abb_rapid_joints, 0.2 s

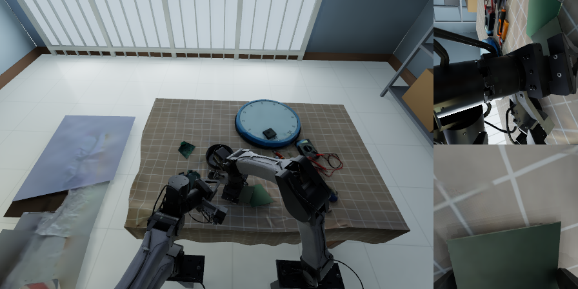R joints 42 118 82 -53 5 -28, 289 18 19, 6 -5 -100, 94 -34 7, 91. L joints -13 37 18 -7 30 104, 235 96 158, 64 -65 -40, -28 29 -91, 36. Camera -108 71 824, 63 4 -78, 5 -100 -1
T_ROB_R: MoveAbsJ [42.3,118.2,82.0,-52.6,5.1,-27.9], vmax, fine, tool0;
T_ROB_R: g_MoveTo 91.2;
T_ROB_L: MoveAbsJ [-12.8,37.1,17.8,-7.4,30.2,104.1], vmax, fine, tool0;
T_ROB_L: g_MoveTo 36.4;

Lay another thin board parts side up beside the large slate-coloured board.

T_ROB_R: MoveAbsJ [42.0,118.7,81.6,-52.5,3.8,-28.2], vmax, fine, tool0;
T_ROB_R: g_MoveTo 90.9;
T_ROB_L: MoveAbsJ [-13.2,36.8,15.7,-5.9,29.2,104.1], vmax, fine, tool0;
T_ROB_L: g_MoveTo 36.9;
